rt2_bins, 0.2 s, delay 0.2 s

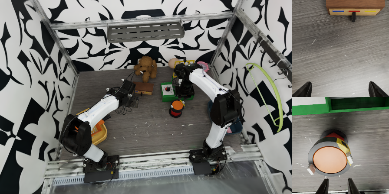R 311 -194 160, -1 0 -100, -6 -100 0, 25. L 320 126 148, 45 -12 -89, -23 -97 1, 76. Camera -181 50 940, 56 -3 -83, -8 -100 -2

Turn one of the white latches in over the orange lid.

0 129 126 126 128 128 143 184 118 134 133 128 127 128 0
